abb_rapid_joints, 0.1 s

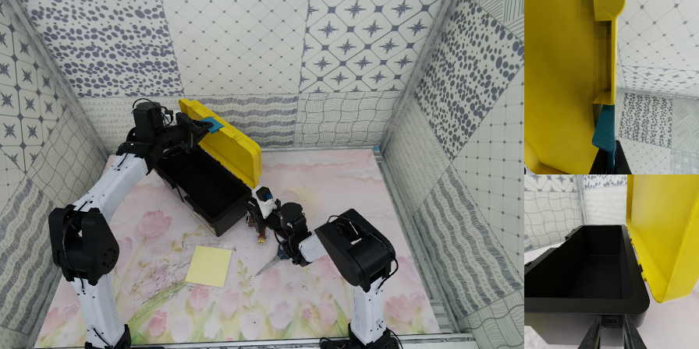R joints 29 113 41 65 -15 -2, 407 -21 127, 70 70 -12, 71 -71 -1, 19. L joints -11 116 107 -9 37 -79, 561 95 313, 62 -75 -25, 19 -17 97, 5. Camera -103 -47 893, 63 -2 -78, -3 -100 0
T_ROB_R: MoveAbsJ [28.7,113.0,41.3,64.5,-15.0,-2.2], vmax, fine, tool0;
T_ROB_R: g_MoveTo 19.1;
T_ROB_L: MoveAbsJ [-11.3,116.0,106.8,-9.1,36.9,-79.0], vmax, fine, tool0;
T_ROB_L: g_MoveTo 5.3;

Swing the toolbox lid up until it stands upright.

T_ROB_R: MoveAbsJ [29.7,112.8,40.8,64.7,-12.8,-2.1], vmax, fine, tool0;
T_ROB_R: g_MoveTo 0.0;
T_ROB_L: MoveAbsJ [-14.1,122.6,120.8,-22.2,31.0,-76.5], vmax, fine, tool0;
T_ROB_L: g_MoveTo 0.0;
